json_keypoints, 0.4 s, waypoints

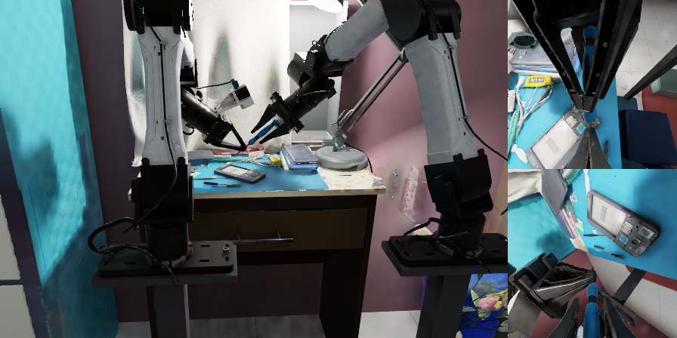R 348 62 118, -9 79 -61, -38 -59 -71, 28. L 346 105 92, 6 -77 -63, -100 -9 1, 2. Camera -531 137 380, 93 -7 -37, -7 -100 1
{"right": {"points": [359.0, -32.7, 191.7, 357.6, 76.0, 135.5, 339.0, 47.5, 101.4]}, "left": {"points": [338.6, 197.8, 167.3, 335.4, 104.0, 91.7, 357.3, 106.0, 91.4]}}

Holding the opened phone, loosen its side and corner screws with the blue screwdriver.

{"right": {"points": [359.8, -32.1, 192.5, 359.7, 75.7, 134.6, 341.5, 47.0, 100.9]}, "left": {"points": [338.6, 197.8, 167.3, 336.5, 104.1, 91.7, 356.4, 105.9, 91.5]}}
